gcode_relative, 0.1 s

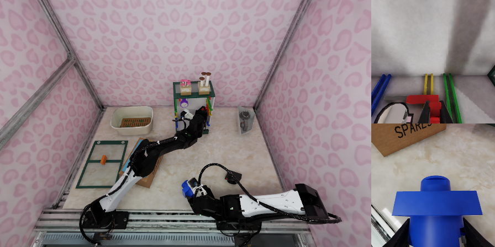R 104 -99 70, 58 49 -65, 65 -76 0, 62. L 541 -161 198, 97 -23 -1, 0 -1 100, 13. Camera -145 -62 880, 64 0 -77, 1 -100 0

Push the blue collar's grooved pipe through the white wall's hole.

T1 G91 G1 X0.4 Y0.1 Z-0.3 A0.0 B0.0 C0.0 S21.5
T2 G91 G1 X0.0 Y0.0 Z0.0 A0.0 B0.0 C0.0 S0.0
